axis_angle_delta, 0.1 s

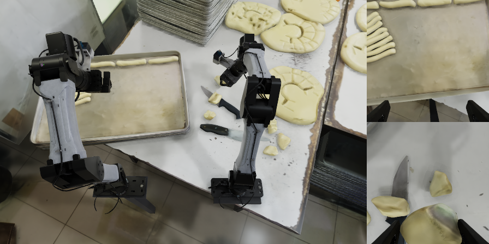R 473 -213 99, 23 29 -93, 79 -61 1, 70. L 274 274 316, 47 0 -88, 1 -100 1, 94. Camera -174 -36 925, 46 2 -89, 1 -100 -1

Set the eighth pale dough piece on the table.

right position: 0.9 -3.6 -4.0; rotation: 0.82 -0.16 0.55 5.0; gripper: 6.9
left position: 0.0 0.0 0.0; gripper: 9.5
